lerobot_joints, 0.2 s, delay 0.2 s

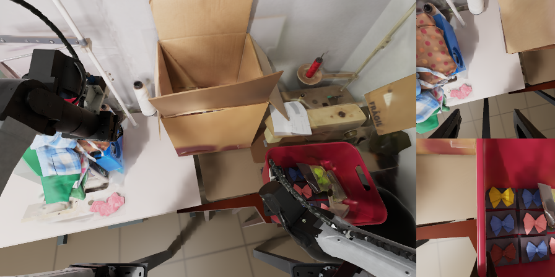R joints 41 84 26 -8 24 29, 242 -192 182, 53 -8 -84, 8 -99 14, 4. L joints -3 93 96 -74 0 0, 354 291 414, 33 -1 -95, -5 -100 -1, 62. Camera 112 30 850, 45 0 -89, 0 -100 0
{"right_j1.pos": 40.6, "right_j2.pos": 84.3, "right_j3.pos": 25.6, "right_j4.pos": -8.4, "right_j5.pos": 23.6, "right_j6.pos": 28.8, "right_grip.pos": 5, "left_j1.pos": -2.9, "left_j2.pos": 93.0, "left_j3.pos": 96.1, "left_j4.pos": -74.0, "left_j5.pos": -0.2, "left_j6.pos": 0.1, "left_grip.pos": 67}

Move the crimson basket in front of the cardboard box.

{"right_j1.pos": 41.0, "right_j2.pos": 82.9, "right_j3.pos": 27.0, "right_j4.pos": -10.5, "right_j5.pos": 26.9, "right_j6.pos": 28.3, "right_grip.pos": 0, "left_j1.pos": -2.9, "left_j2.pos": 93.0, "left_j3.pos": 96.1, "left_j4.pos": -74.0, "left_j5.pos": -0.2, "left_j6.pos": 0.1, "left_grip.pos": 67}
